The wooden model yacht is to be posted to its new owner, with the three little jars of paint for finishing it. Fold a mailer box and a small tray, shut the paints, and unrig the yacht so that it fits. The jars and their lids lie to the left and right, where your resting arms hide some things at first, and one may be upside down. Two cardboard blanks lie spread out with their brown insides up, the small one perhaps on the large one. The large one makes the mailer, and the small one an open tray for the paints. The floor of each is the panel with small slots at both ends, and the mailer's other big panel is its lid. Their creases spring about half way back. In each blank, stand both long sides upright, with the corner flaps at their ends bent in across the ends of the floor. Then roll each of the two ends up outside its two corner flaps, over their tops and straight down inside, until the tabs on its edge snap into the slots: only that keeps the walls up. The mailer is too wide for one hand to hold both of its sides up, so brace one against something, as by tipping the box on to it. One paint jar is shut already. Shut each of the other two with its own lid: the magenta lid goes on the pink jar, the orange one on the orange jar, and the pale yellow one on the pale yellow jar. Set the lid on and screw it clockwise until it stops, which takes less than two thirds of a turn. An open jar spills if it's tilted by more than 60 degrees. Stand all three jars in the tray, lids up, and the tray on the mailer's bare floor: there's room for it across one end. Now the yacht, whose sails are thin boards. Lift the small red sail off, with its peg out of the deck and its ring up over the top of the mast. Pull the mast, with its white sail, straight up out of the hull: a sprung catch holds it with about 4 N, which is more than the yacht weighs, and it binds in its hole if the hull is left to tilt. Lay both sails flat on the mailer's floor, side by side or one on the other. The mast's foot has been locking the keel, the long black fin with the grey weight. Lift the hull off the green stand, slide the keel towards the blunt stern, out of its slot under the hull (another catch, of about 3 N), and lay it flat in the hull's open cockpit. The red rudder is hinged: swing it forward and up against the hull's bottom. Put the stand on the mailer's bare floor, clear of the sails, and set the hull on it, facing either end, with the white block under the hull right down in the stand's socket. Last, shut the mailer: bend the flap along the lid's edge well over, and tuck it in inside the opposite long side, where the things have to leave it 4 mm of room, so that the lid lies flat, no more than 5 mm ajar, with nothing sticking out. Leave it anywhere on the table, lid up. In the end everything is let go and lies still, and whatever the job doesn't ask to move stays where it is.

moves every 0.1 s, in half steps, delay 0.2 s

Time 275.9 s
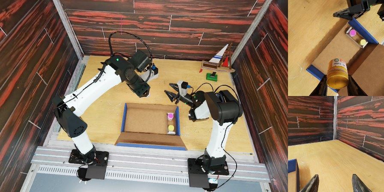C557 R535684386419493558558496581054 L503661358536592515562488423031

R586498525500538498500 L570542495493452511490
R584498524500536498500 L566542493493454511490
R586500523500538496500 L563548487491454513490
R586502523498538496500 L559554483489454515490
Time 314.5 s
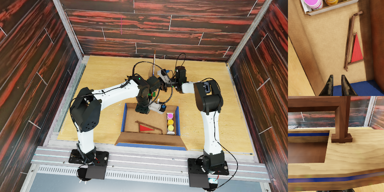C557 R512699404401515506506502600020 L504695353518598496471501404013

L520398557495500432500
L521396559497500430500
L521396559497502430500
L521398561497502430500
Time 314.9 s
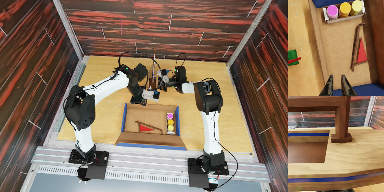C557 R512699404401515506506502600020 L503688362542590490476500403013

L521400563497502430500
L519412565495502430500
L515424567493500432500
L514428571493500432500
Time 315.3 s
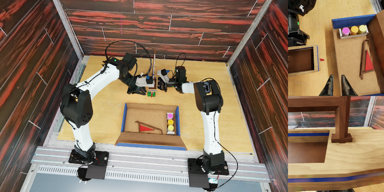C557 R512699404401515506506502600020 L503676372566574490482503402013

L512426575495500432500
L510422579497498432504
L506422582497498432500
L504422582495498430500
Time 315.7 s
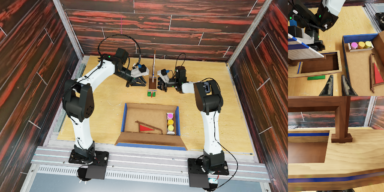C557 R512699404401515506506502600020 L503671384584553490487502401014

L502422584497498430500
L498428580497500434500
L495436571498502442500
L493438561500502450500
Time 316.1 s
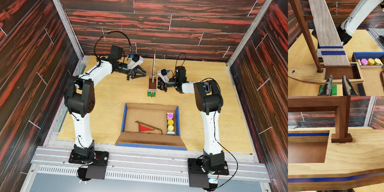C557 R512699404401515506506502600020 L504665397597526494494500400016

L505442538505504463500
L514448519508504473500
L518456505509504483500
L512464495509504489500
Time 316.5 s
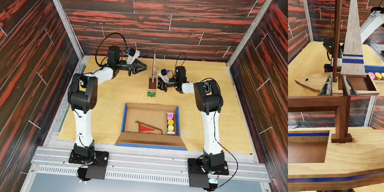C557 R512699404401515506506502600020 L505662406600506496496496400016

L513474493510504493500
L516484495508502495500
L518490497506502498500
L518492501506500498500
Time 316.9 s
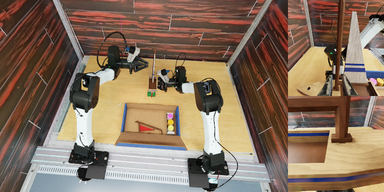C557 R512699404401515506506502600020 L507658407600501495495498400016

L520490502506500498500
L516488505508498497500
L511486507508498497500
L505484508508496497500
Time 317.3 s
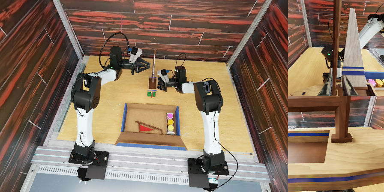C557 R512699404401515506506502600020 L510659405600501493493497400016

L501484510508496497500
L501484508508498497500
L501484508508498497500
L500486506508498497500
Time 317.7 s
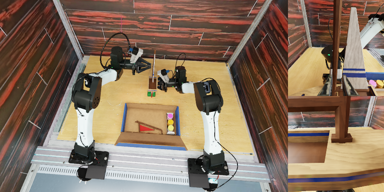C557 R512699404401515506506502600020 L511659405600501493493497400016

L500492504
L500496502
hold
hold
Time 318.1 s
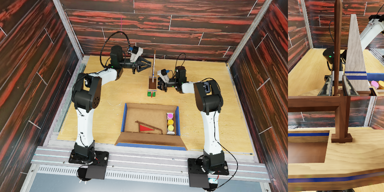C557 R512699404401515506506502600020 L511657406600500494494500400016

hold
hold
L500498502
L502498504
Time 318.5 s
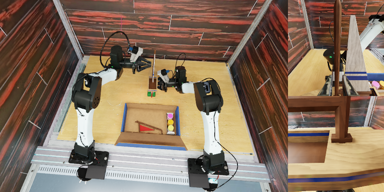C557 R512699404401515506506502600020 L511657406600500494494501400016

L502498504
hold
hold
hold
L508502499
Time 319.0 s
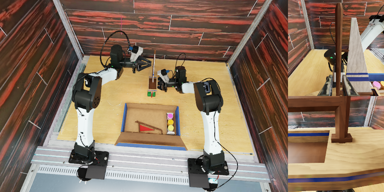C557 R512699404401515506506502600020 L511657407600500494494502400016

L514502499
L520502498
L522504498
L516504499
L514504499
L514504499
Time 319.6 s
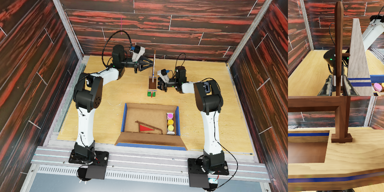C557 R512699404401515506506502600020 L514656407600500494494502400016

L512502501
L508502499
L504504500
L500504500
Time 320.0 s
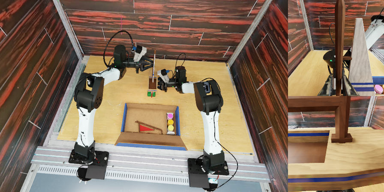C557 R512699404401515506506502600020 L516656406600500494494502400016

hold
L500504498498500500495
L500504496498500500495
L500504496500500500485
L500504496500500500488
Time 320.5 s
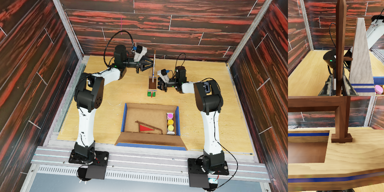C557 R512699404401515506506502600020 L516656407600500494494501400014

L500504496500500500493
L500504498500500500493
L500504498500500500493
L500502498
hold
L500504498
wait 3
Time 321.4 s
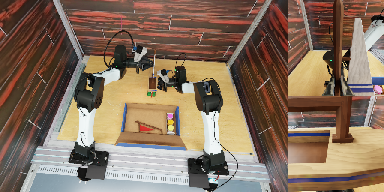C557 R512699404401515506506502600020 L516657406600500494494501400008

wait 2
R502506500498502498490 L500496500
R502516498494502496490 L500492500
R502524496492502497490 L500492500
R504532496488504495490 L500492500
R506540496485506493490 L500486500
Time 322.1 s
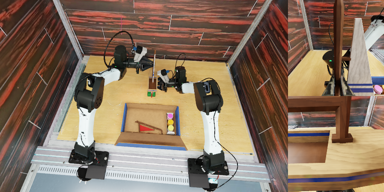C557 R512700404401515506507502600020 L516657406600500494494501400008

R506550494483506493490 L500478500
R504548494483506493490 L500472498
R504546496485506493490 L498464498
R504540496487506493490 L498456496
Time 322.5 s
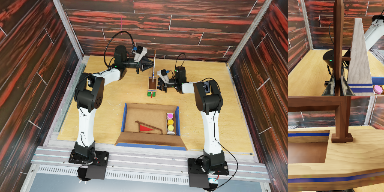C557 R512700404401515506507504600020 L516658407600500495495499400008

R506540496487506493490 L498448496506502498492
R506538496487506493490 L498428494508502497492
R506538496487506493490 L498412494508502497493
R504536496490506495490 L497412492510502495492
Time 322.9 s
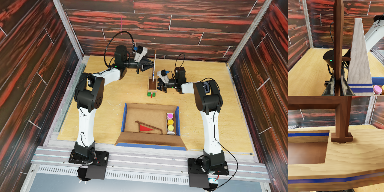C557 R512701404401516506506504600020 L516658407600501496496496400008

R504522498494504496490 L495394488514502495493
R502500500500500500490 L493384487513504493493
R498472504508496503490 L493396487514504495493
R496454506514496505490 L493422487510504495492
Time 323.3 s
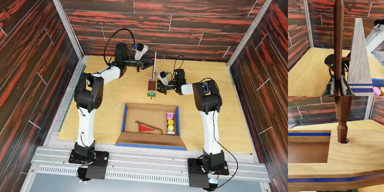C557 R512706403402519507509509599020 L517654408600502496497496400008

R497448508517496507490 L493448485506504498493
R497442508519494507490 L493460487
R495440508519494509490 L495460486
R495440508519494509490 L495458486506504498493
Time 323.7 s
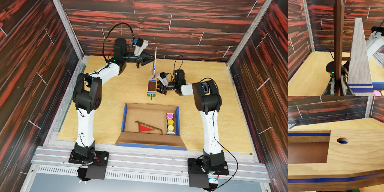C557 R512707403402519507509510599020 L517648408600501496496499400008

R495440508519494507490 L495458488506502498493
R495440508519494507490 L495462490506502498493
R495440508519494507490 L496476494
R496442506517494507490 L498494500
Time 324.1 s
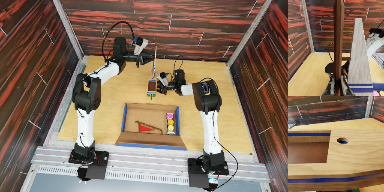C557 R512707403402519507509509599020 L516644407600501495495500400008

R496448502515494507490 L500508502
R498458500512496505490 L500512504
R498472502510498503490 L500510504
R500488502 L500510504
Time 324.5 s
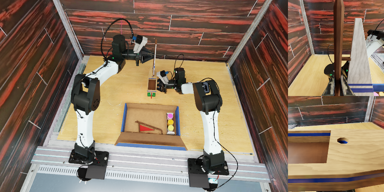C557 R512702404402517506507505600020 L516641406600500495495502400008

L500510504
R500506500 L500510504
R500506500 L500510504
R500506500 L502510504
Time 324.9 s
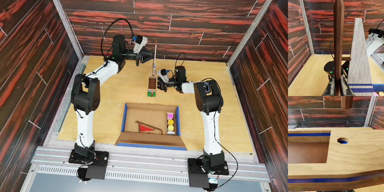C557 R512699404401515506506501600020 L516641406600500495495502400008

R502506500 L502510504
R500506500 L500510504
R500506500 L500510504
R500506500 L500508504
R500506500 L502508502
R500506500 L500508502
R500506500 L500508502
R500506500 L500508502
R502506500 L502508502
R500506500 L500506502
R500504500
R500504500
R500504498
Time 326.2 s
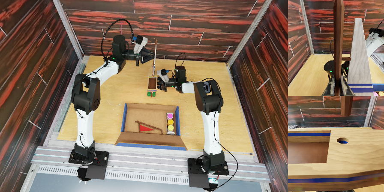C557 R512699404401515506506501600020 L516642406600500495495501400008

R500504498
hold
hold
hold
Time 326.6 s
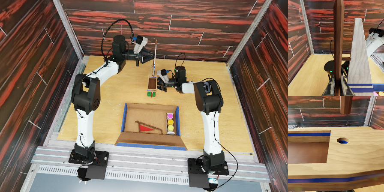C557 R512699404401515506507501600020 L516642406600500495495501400008

L471498494500500504492
L441496491501500508492
L429492485503500510492
L441494460508502523492
L467502432513504533492
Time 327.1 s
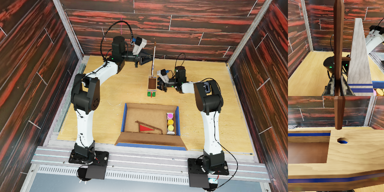C557 R512699404401515506507501600020 L513646407600503495495496400008

R526500500498510500490 L489518413513508543492
R552500500498520500490 L498536402512508549492
R575498504500528502490 L500550402510506553492
R587480515504534502490 L497556404508506556492
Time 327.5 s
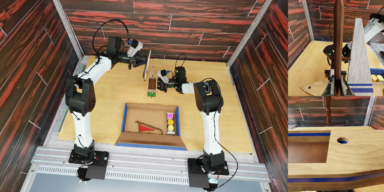C557 R513701403402516508508503600020 L507650402598519497497497400008

R588466523510536503490 L493550408510504555492
R584462520512536501490 L491548410510504555492
R580464518510536501490 L489550413510504555492
R579470516508536501490 L490550419510504555492
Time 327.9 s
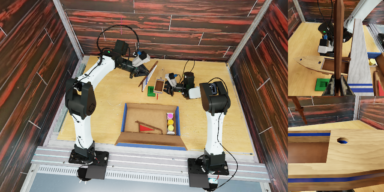C557 R526703402404517523524506597020 L508661390589546494495497400008

R582474518508536501490 L488552423510502555492
R586476517508536501490 L486552425510502555492
R586476517508536501490 L484550427510500553493
R585474515508536501490 L484546429510500553493
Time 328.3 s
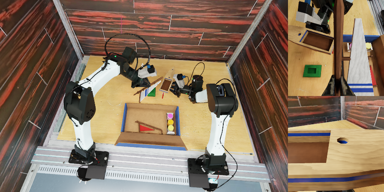C557 R538702402410517539540505591020 L509672377572569493493497400008

R585474515508538501490 L483544431508498554493
R585474515508538499490 L483544433508496554493
R561476515508528499490 L481544433508494554493
R535476515510516499490 L481546433506494554493
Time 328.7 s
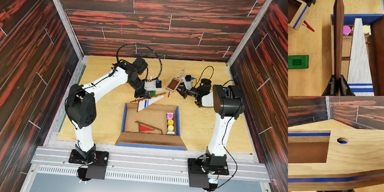C557 R551702403418518554556505583020 L509683366550586494490498400008

R515476513510508501490 L481526457505494538493
R507480510508504501490 L479526463505492536493
R507482508506504502490 L479534465503492534493
R507486508504504500490 L481540461501494536493
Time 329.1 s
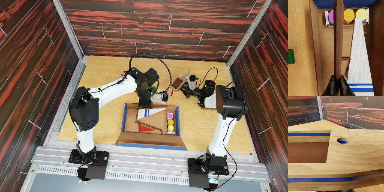C557 R556701404423517561562503578020 L510689356529596497489500401008

R506488506 L485532465498496528493
R506488504 L486524469498496524492
R504490504 L484518475500496522492
R504494502 L484516475500496522492
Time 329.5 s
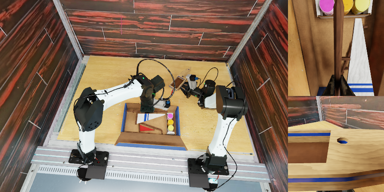C557 R557700405423516562563502578020 L509694351515599499491500400008

L488516473498498520493
L488512477497498518493
L488508481499498516492
L490506481499498514493
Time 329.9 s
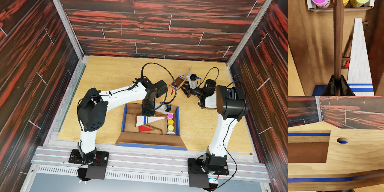C557 R557699405424516563564501577020 L508698349506600500492500400008

L494504480499500514492
L493500485499500510493
L493496488499500508492
L494490494
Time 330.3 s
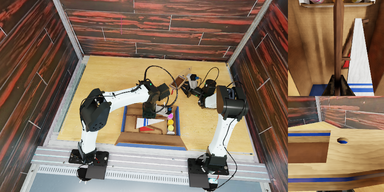C557 R557699405424516563564501577020 L508700347501600500492500400008

L496490494
L496490494
L496490494
L498490494
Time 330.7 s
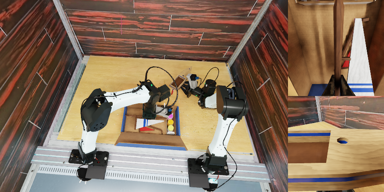C557 R557699405424516563564501577020 L508701346499600500493500400008

L500492496
L500496498
hold
hold
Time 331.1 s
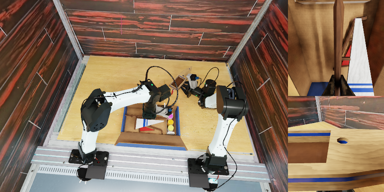C557 R557699405424516563564501577020 L507699346498600500493500400008

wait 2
L504518500500498500492
L508534499
L508558499
L504576498
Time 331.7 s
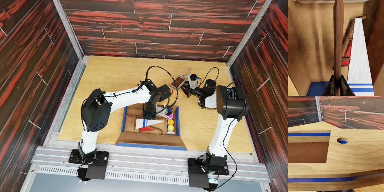C557 R557699405424516563564501577020 L507700345498600499493499400008

L502584498
L504584502
L508564503504498496492
L508546505504498494492
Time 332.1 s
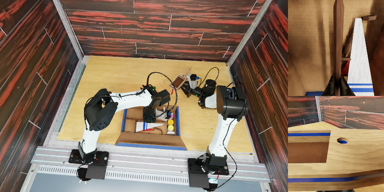C557 R557699405424516563564501577020 L507710345496600498493498400008

L508532505504498494492
L506528502
L500524500
L498520498
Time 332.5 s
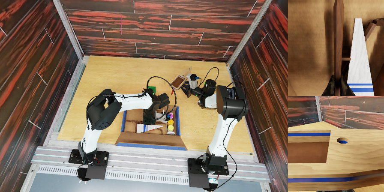C557 R557699405424516563564501577020 L508717345497600499494499400008

L496514496
L496512496
L494512496498500500514
L494512496498500502506
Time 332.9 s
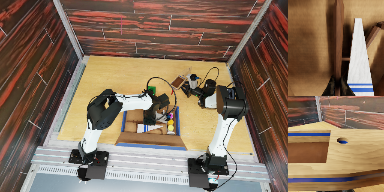C557 R557699405424516563564501577020 L508718346498600500494500400008

L494510496
L496508496
L496504496
hold
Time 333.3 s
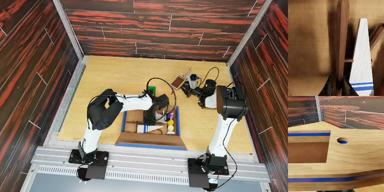C557 R557699405424516563564501577020 L508719345498600500494500400015

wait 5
L502478500
L502456500
L504412504502498498500
L507370510504494494500
L512370529509480487500
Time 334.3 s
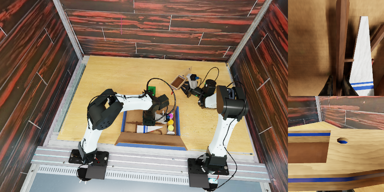C557 R557699405424516563564501577020 L507718345496600499494498400015

L507384542513468483500
L504420550515458483500
L500446558515452485500
L505456566519450483504
